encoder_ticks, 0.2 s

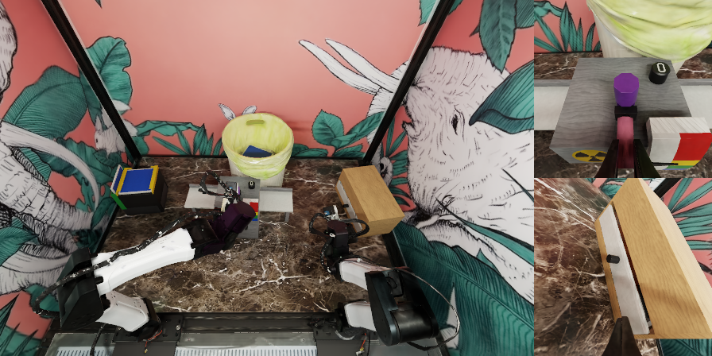R joints 9 76 15 33 35 -28, 323 -355 94, 79 -47 -38, -13 -74 66, 0. L joints -56 85 66 -25 -45 -33, 312 47 229, 86 -4 -50, -6 -100 -1, 14. Camera -122 -35 904, 63 -3 -77, -1 -100 3
2148,2913,2217,2421,2448,1733,0,1409,3010,2796,1766,1534,1673,14

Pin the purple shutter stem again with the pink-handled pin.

2148,2913,2217,2421,2448,1733,0,1417,3019,2806,1770,1542,1678,0
